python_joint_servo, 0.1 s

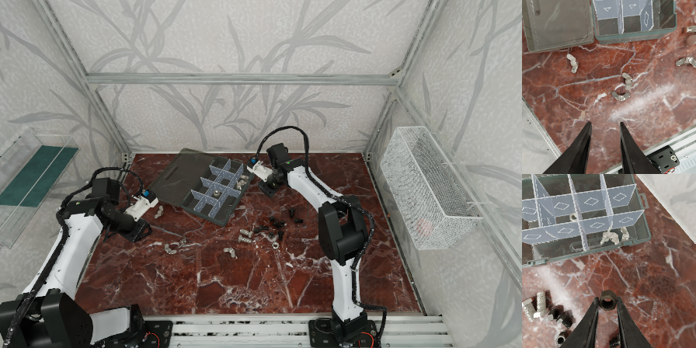R joints 23 119 99 -41 -12 -28, 463 -72 109, 36 39 -85, 80 -60 7, 22. L joints 9 72 62 -62 14 38, 266 307 151, 31 -19 -93, -50 -86 0, 34. Camera -118 -62 888, 64 0 -77, 0 -100 0
right.servo_j([0.395, 2.076, 1.732, -0.709, -0.217, -0.491])
right.gripper.move(0.022)
left.servo_j([0.161, 1.264, 1.083, -1.088, 0.244, 0.661])
left.gripper.move(0.034)

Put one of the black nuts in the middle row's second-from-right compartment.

right.servo_j([0.453, 2.165, 1.883, -0.641, -0.179, -0.406])
right.gripper.move(0.000)
